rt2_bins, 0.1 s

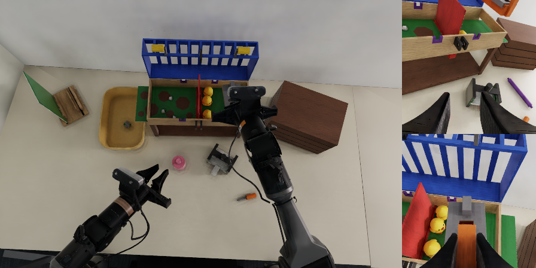R 488 -111 335, 75 13 -65, 16 -99 -1, 16. L 294 86 267, 72 -52 -46, -43 -85 29, 26. Camera 195 -3 1002, 28 -2 -96, 5 -100 3

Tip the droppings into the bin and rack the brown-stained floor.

0 133 127 117 128 127 124 255 133 132 126 123 129 135 189
